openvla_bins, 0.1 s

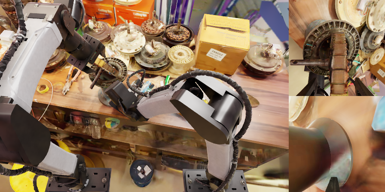R -106 24 780, -35 -10 93, 73 59 34, 0. L -155 -110 615, 25 22 94, 53 -85 5, 56. Camera 686, 1 -55 -84

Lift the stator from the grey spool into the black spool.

128 128 128 128 128 128 0 128 128 128 128 128 128 150
